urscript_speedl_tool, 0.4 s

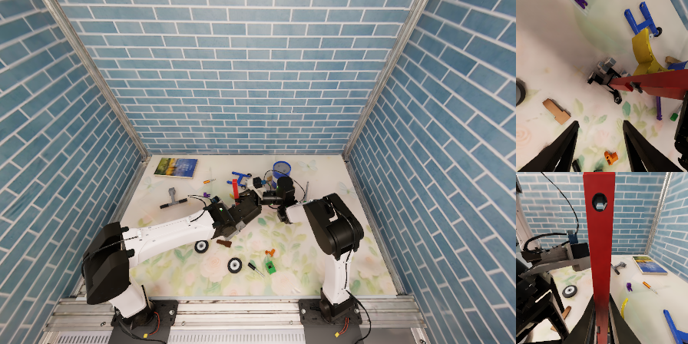R -69 637 399, -100 0 -1, -1 -1 100, 16. L -80 696 327, -1 87 49, 76 -31 57, 58. Camera 801, 1 77 64, 100 -1 0

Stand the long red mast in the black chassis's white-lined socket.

speedl(in_tool([-0.025, -0.002, -0.002, 0.00, 0.00, 0.00]), a=5) # right
rq_move(255) # right
speedl(in_tool([0.000, 0.000, 0.000, 0.00, 0.00, 0.00]), a=5) # left
rq_move(90) # left
